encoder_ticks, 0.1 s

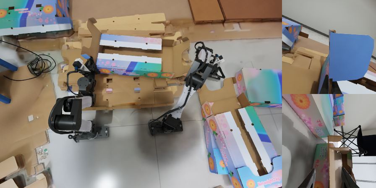R joints -33 139 110 -82 78 34, 265 -598 130, -59 -78 -20, -29 -3 96, 42. L joints -7 84 19 74 -2 -24, 388 192 232, 98 -7 16, -13 -90 41, 3. Camera -151 -29 1017, 36 -6 -93, -8 -100 3
1676,3629,3296,1112,2937,2438,42,1973,3006,2260,2895,2024,1773,3

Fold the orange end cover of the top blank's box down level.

1662,3611,3266,1172,2938,2379,43,1973,3006,2260,2895,2024,1773,0
